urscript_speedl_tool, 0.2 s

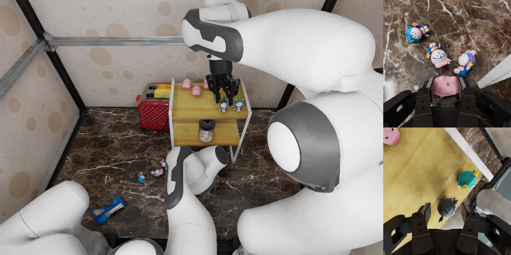R 115 519 561, 14 94 -32, 63 -34 -70, 48. L -92 867 458, -60 77 20, 34 2 94, 35. Camera 892, 0 77 64, 100 0 0

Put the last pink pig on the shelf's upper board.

speedl(in_tool([-0.001, 0.002, -0.050, 0.00, 0.00, 0.00]), a=5) # right
rq_move(110) # right
speedl(in_tool([0.035, -0.003, -0.039, -0.01, -0.02, 0.00]), a=5) # left
rq_move(254) # left
